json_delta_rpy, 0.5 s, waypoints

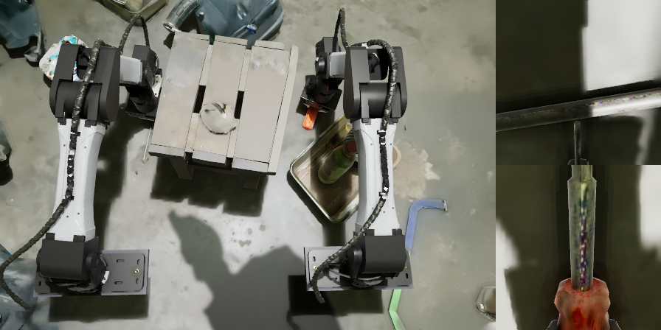R 464 -255 21, 5 1 -100, -38 -92 -2, 30. L 433 214 14, -2 0 -100, -17 -98 1, 2. Camera -13 -9 1036, 28 -4 -96, -2 -100 4

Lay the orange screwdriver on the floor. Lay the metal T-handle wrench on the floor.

{"right": {"position": {"x": 2.0, "y": 0.0, "z": 0.7}, "rotation": {"roll": 0.0, "pitch": -0.1, "yaw": 0.0}, "grip": 0.53}, "left": {"grip": 0.32}}
